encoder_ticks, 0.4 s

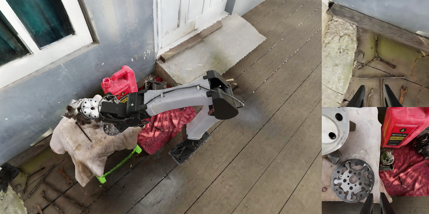R joints 49 76 59 -49 27 41, 246 -120 365, 57 -2 -82, 4 -100 5, 12. L joints 11 120 66 -7 -4 -8, 449 408 181, 45 17 -88, 34 -94 -1, 29. Camera -120 -17 1014, 39 -34 -85, -66 -75 -1
2611,2911,2717,1488,2358,2516,12,2175,3418,2804,1969,2000,1955,29

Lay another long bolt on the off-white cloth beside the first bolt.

2419,2789,2633,1497,2216,2319,11,2175,3418,2804,1969,2000,1955,30
